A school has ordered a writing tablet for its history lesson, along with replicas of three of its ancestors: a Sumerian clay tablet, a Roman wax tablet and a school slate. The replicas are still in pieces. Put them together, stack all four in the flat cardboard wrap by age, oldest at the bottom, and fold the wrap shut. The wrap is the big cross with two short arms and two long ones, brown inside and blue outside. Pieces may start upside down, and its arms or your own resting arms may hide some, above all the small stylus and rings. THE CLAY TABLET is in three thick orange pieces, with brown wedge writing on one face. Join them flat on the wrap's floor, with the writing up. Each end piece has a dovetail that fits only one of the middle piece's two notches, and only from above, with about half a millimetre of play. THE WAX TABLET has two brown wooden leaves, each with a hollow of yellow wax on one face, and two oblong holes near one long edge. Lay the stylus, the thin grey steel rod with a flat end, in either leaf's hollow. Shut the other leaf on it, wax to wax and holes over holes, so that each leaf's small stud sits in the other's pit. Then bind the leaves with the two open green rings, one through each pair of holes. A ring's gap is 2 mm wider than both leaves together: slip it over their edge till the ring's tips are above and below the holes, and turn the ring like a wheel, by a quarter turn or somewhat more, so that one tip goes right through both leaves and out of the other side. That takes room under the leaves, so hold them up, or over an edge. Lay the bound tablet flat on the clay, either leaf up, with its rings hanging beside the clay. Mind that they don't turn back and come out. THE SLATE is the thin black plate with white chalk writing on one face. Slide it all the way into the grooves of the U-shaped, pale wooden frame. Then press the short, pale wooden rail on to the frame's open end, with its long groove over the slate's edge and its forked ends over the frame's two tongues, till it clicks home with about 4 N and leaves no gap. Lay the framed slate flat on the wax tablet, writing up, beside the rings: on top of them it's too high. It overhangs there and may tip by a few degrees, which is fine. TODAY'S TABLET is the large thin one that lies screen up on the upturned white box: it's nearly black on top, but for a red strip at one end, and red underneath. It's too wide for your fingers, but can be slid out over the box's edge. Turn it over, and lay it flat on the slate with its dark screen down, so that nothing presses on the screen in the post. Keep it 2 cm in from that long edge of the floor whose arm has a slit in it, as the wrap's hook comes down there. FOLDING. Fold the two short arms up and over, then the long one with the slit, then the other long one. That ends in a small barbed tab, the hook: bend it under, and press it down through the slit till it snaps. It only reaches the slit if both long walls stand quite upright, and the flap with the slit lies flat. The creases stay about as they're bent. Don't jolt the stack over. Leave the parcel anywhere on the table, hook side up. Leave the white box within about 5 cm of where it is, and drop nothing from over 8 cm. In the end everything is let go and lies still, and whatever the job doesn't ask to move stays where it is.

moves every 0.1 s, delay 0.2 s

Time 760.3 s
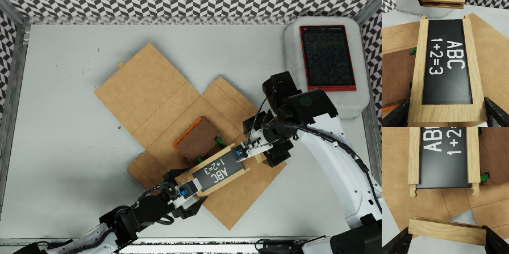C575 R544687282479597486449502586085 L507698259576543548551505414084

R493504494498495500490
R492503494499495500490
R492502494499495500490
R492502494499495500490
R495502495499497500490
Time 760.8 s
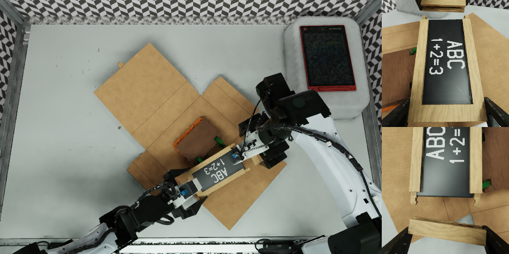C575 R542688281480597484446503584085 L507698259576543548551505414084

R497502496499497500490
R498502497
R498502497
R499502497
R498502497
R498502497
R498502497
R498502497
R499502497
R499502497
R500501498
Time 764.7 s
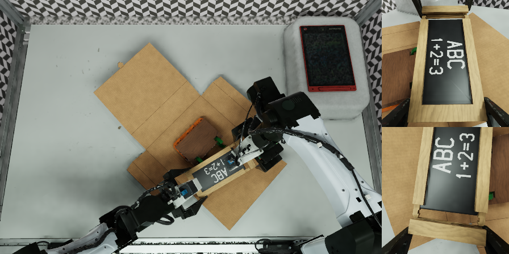C575 R539689279481596481440504580085 L507698259576543548551505414084

R494501498
R493502498499500499490
R492502497
R492502497
R493501498499499499490
R494501498
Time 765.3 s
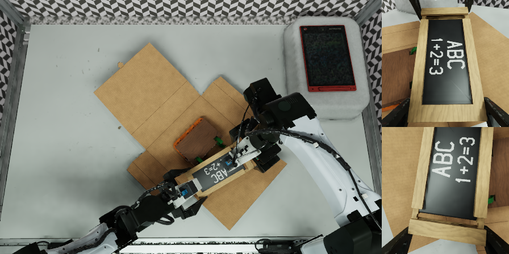C575 R538690278482596480439505579085 L507698259576544548551505414084

R493501498
R494500498 L500498501
R494499498 L500498501
R494499498 L500498501
R494499498 L501498500
R494499498 L501498500
R494499498 L501498500
R495499498 L500498501
R495498498 L500497501
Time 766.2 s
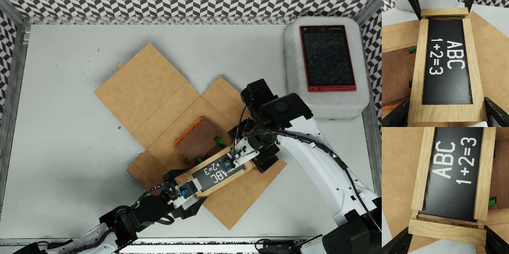C575 R538691278484597480438506578085 L507699259576544548551504414084

R496498498 L501497501
R496498498 L501497500
R496498498 L501497500
R496498498 L501497500
R496498498 L501497501
R496498498 L501497501
R497498498 L501497501
R497498498 L501497500
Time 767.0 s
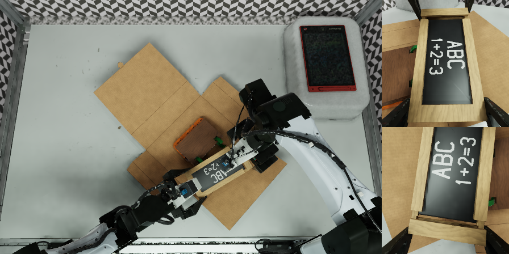C575 R537691278484597480439506579085 L507699259576544548552504415084

R497498497 L501497500
R497499497498500503490 L502494501502501499490
R497499496497500504490 L504491502503501497490
R494499494497500505490 L505487503504501496490
R492499493496499505490 L507484503504501495490
R492499493496499505490 L507484503504501495490
R492499493496499505490 L507484503504501495490
R492499493496499505490 L507484503504501495490
R493499493496499505490 L507484503504501495490
R493499493497499505490 L507484503504501495490
R493499493497499505490 L506485503505501495490
R493499493497500505490 L506484504505501495490
R493499493497499505490 L506484504505501495490
R493499493497499505490 L506485503505501495490
R493499493497499505490 L507485503505501495490
R494499494497500504490 L505487502504501496490
R495499495497500504490 L504490502503501497490
R496500495498500504490 L503493502503501498490
R497500496498500503490 L502495501502501499490
R498500497498500503490 L501498500
R498500497498500503490 L501498500
R498500497498500503490 L501498500
R498500497498500503490 L501498500
R498500497498500503490 L501497500
R498500497498500503490 L501497500
R498500497 L501498500
R499501497 L501498500
R499501497 L501498500
R499501497 L501498500
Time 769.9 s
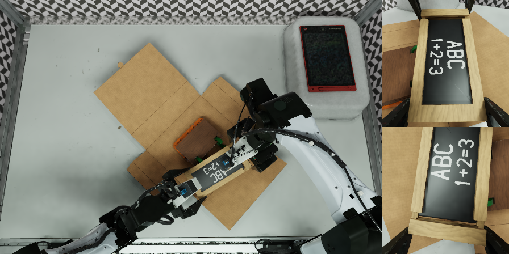C575 R537690278482596479439506579085 L507699259576544548552504415084

R499501497 L501498500
R499501497 L501498500
R499501497 L501498500
R499501497 L501498500
R499501497499499500507 L502498500
R498501497 L502498500
R498501498500499500514 L502498500
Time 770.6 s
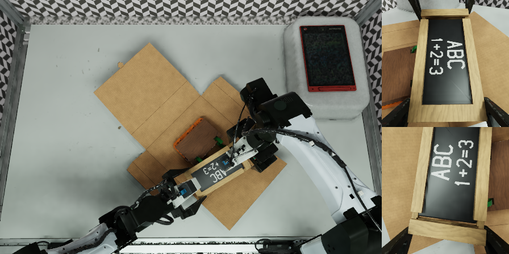C575 R536690278481596479439505579085 L507699260576544549552504415084

R498500498500499500507 L502498500
R502500501501500499505 L502499499
R515500512505503494500 L499507497496500503490
R523501518508504491500 L497512497494499504490
R525501519509504491500 L496513497493499504490
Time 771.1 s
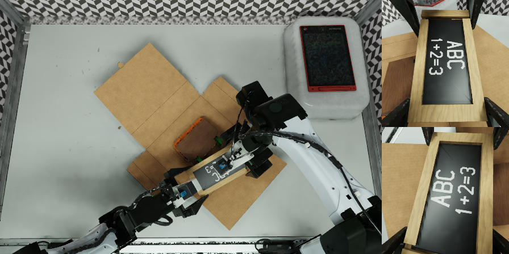C575 R531689273474592472437506578091 L508695261578537550551508414084

R526500520509505491500 L496514497493499504490
R528499521510505490500 L496514496493499504490
R530498522511506490500 L496514496493499504490
R531498523511506490500 L496514496492499504490
R532497523511507490500 L496514496492499504490
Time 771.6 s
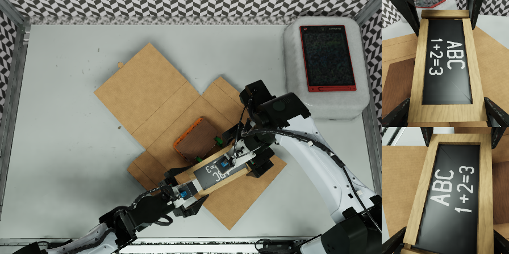C575 R533689274472592472440506580091 L508694261578537550551509414084

R529497521511505490500 L496514496492499504490
R529496520512505489500 L496515496492499504490
R529495520512505489500 L495515496492499504490
R531494521512506489500 L495516496492499505490
R532494522512506489500 L495516496492499505490
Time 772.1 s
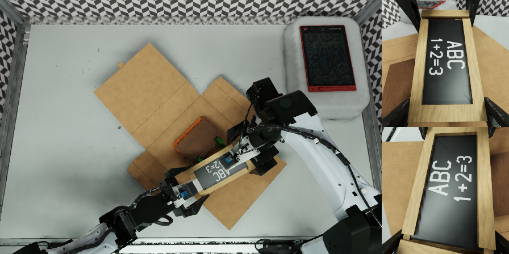C575 R535689276471592473443506582091 L509694261578537550551509414084

R529495520512505489500 L495516496493498505490
R527496519512504489500 L495515496493498505490
R525496518512503489500 L495515496493498505490
R525497518512503489500 L494515497493498505490
R525497518511503489500 L494516497493498505490
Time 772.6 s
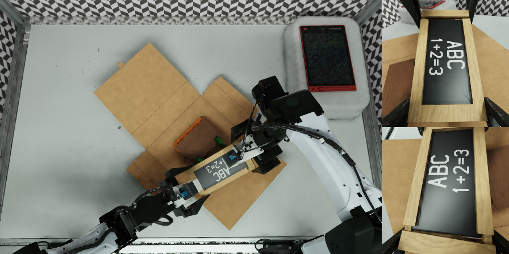C575 R537688277470592474446506584091 L509694261578537550551509414084

R525497518511503489500 L494515497493498504490
R525497518511503489500 L494515497493498504490
R525497518511503489500 L494515497493498505490
R524497518511503489500 L494515497493498504490
R523498517511502489500 L494515497493498504490
R519500515510500490500 L494515497493498504490
R517502514509500490500 L495515496493498504490
R517503514508500490500 L495515496493498504490
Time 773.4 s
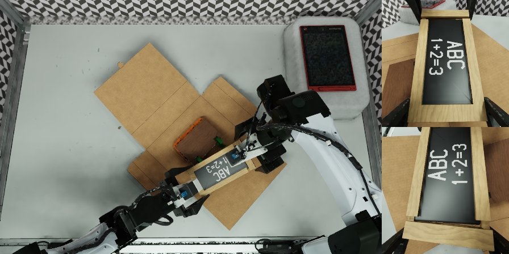C575 R539687278470593477448504585091 L509694261578537550551509414084

R516503514508500490500 L494515497493498505490
R516503514508500490500 L494515497494498505490
R516503514508500490500 L494514497494499505490
R516503514508500490500 L495513498495499504490
R516503514508500490500 L495512498495499504490
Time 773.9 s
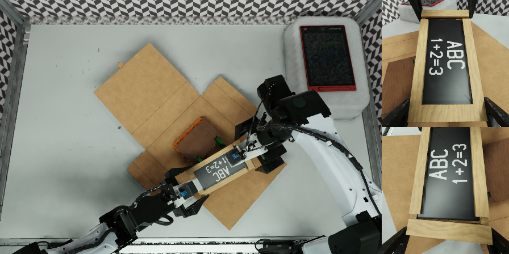C575 R539687278470593477448504585091 L508695261578538550551507414084

R515502513508500491500 L496512497495499504490
R513501511506500492500 L496512496495499504490
R510500508505500494500 L496512497495499504490
R508500506504500495500 L495512497495499504490
R508500505504499496500 L495512498495499504490
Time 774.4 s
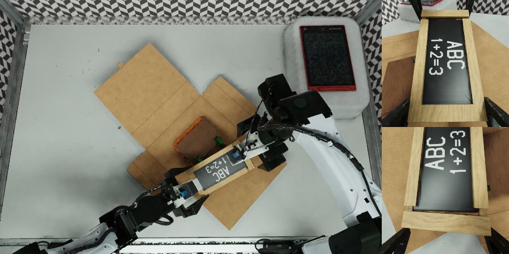C575 R541687280474595481448503586091 L508695260578538550551507414084

R507500505503499496500 L496512497495499504490
R507500504503499496500 L496512497495499504490
R507501504502499496500 L496512497495499504490
R507501504502499495500 L495512497495499504490
R507501504503499496500 L495512497495499504490
R507501504502499496500 L496512497495499504490
R507501504502499496500 L496512497495499504490
R507501504502499496500 L496512497495499504490
R507501503502499496500 L495512497495499504490
R507501503502499496500 L495512497495499504490
R506500503502499496500 L496511498495499503490
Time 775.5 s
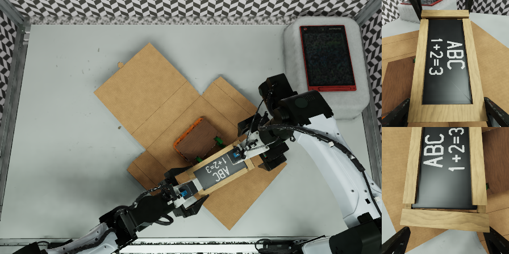C575 R541687280475595482449502586091 L508695260578539549551507414084

R505500503502499496500 L496509498496499503490
R504500503502499497500 L497508498496499503490
R504500503502499497500 L497508497496499503490
R504500502502499497500 L497508498496499503490
R504500502502499497500 L497506499497499502490
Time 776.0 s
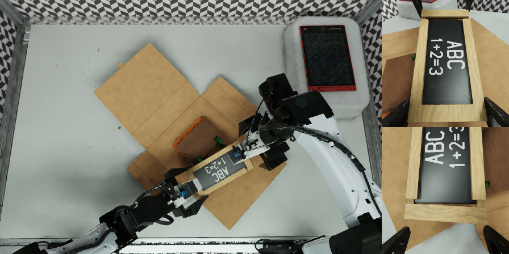C575 R542687281476595483449502586091 L508696260577541549551507414084

R504500502502499497500 L497506499497499502490
R503500502502499497500 L497505499497499502490
R503500502502499498500 L498505498497499502490
R502500502 L498505498497499502490
R502500502 L498505499497499502490
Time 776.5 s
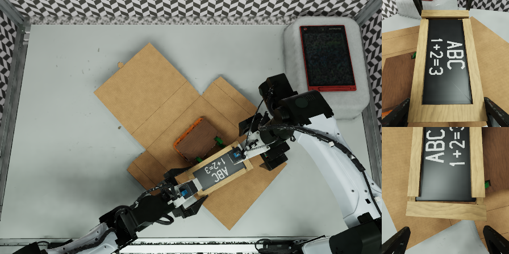C575 R542688281477596483449502586091 L508697260577541549551506414084

R502499502 L497505500498499502490
R502499501 L497505499498499502490
R502499502504499497500 L497505499498499502490
R503498502506499496500 L497505499498499502490
R504498502508499496500 L497505499498499502490
R505499501509500495500 L497505499498499502490
R503502500506500495482 L497505499498499502490
R501504500503500496482 L497505499498499502490
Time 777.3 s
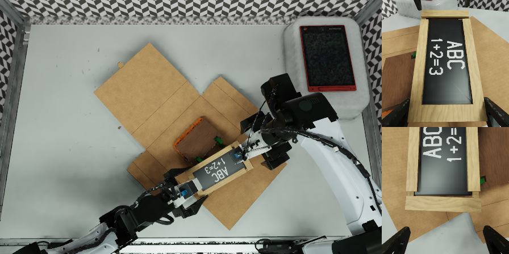C575 R544686282478597490449497586091 L508697260577541549551506414084

R501505501501499497489 L497505499498499502490
R501506499 L497505499498499502490
R501506499 L498504500
R501506499 L498502500
R501506498500499498481
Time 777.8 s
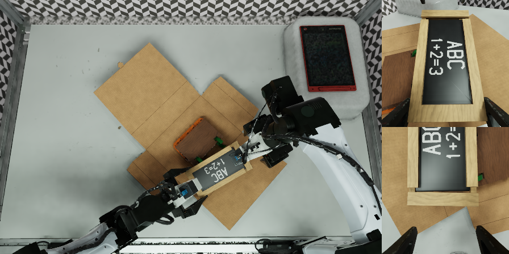C575 R544685282479598494449495586074 L507698260576543548551506414084

R501506498500499498481
R501506498500499498489
R501505498
R501504498
R500503498
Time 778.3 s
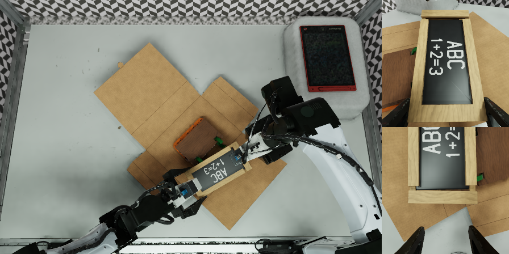C575 R544686282479598494449495586054 L507698260576544548551506414084

R500502499500499499481
R499501499500500499481
R500501499500500499490
hold
hold
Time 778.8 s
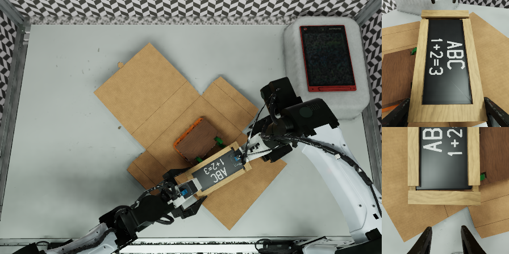C575 R544686282480598494449495586036 L507698260576543548551505414084

hold
R496502497
R493503496
R490504495
R490503495
R490503496
R490503496
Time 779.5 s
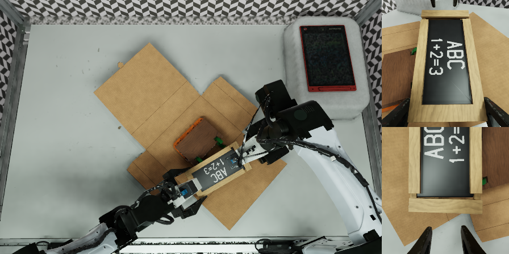C575 R542687280481598493448496585036 L507698260576543548551505414084

R491502497500501501500 L502496501500500498490
R493501496499500502500 L504493501501500497490
R493500496498500503500 L505489502502500496490
R492500494497499503500 L507485503503500494490
R492500494497499503500 L506485504503500494490
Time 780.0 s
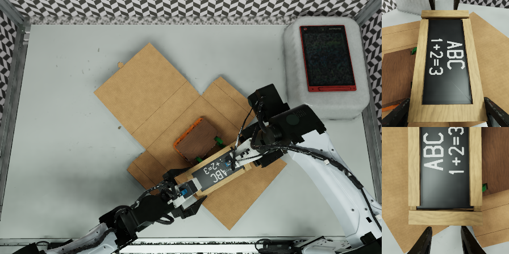C575 R539688279481598493448496585036 L507698260576544548552505415084

R493500494497499503500 L506485504503500495490
R493500494497499503500 L506485504503500495490
R493500495497499503500 L506485504504500495490
R493500495497499503500 L506485504504500495490
R493500494497499503500 L507485504504500495490
R493500495497499503500 L506486504503500495490
R493500495497499503500 L506485504503500495490
R493500495497499503500 L507485504503500495490
R493500494497499503500 L507485503504500495490
R493500495497499503500 L506485504503500495490
R493500495497499503500 L507485504503500495490
R496500497498499502500 L504491502502500496490
R499500500499500501500 L502496501501500498490
R502500502500500500500 L500501500500500500490
R504500503501500499500 L497506499499500502490
R506500505502501498500 L495510498498500504490
R508500506502501497500 L494514497497500505490
R508500507503501497500 L494513496498500504490
R506499506502501498500 L495510497498500503490
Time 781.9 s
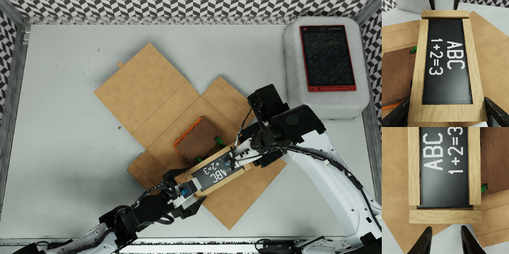C575 R539688280482598494449496586036 L507699259575545548552505415084

R505499505 L496509497
R504499505 L496509498
R504499504 L496508497
R504499504 L496508498
R504499504 L496508497
R504499504 L496508498
R504499505 L496508498
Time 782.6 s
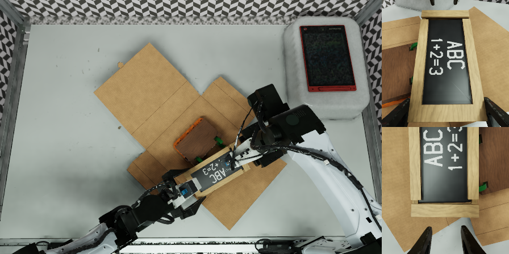C575 R540688280483598494449496586036 L506700259575546548552505414084

R505498505 L498505499500500501490
R506497505501500500500 L499502499
R506497505500500501500 L500500499501500500490
R506496504 L501498500501500499490
R505495504499499502500 L502495501502500498490
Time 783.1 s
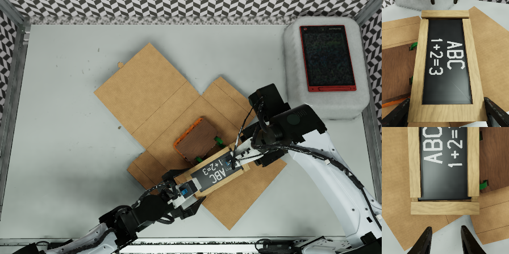C575 R541688280483598495449496586036 L506700259575546548552505414084

R504494503499498502500 L503493502502500497490
R502495502498498502500 L503493502502500497490
R500497500498499502500 L503494502502500497490
R499499499498499502500 L503494501502500497490
L502495501502500498490
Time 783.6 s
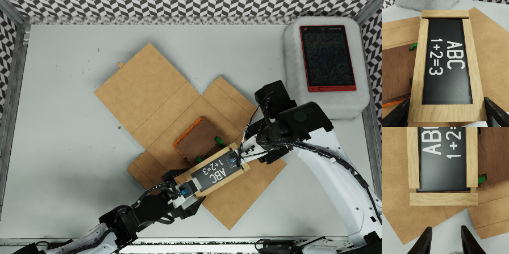C575 R543687282482598496449495586036 L507699259575546548552505415084

L502496501
L502496501
L502496501
L502496501
L502496501
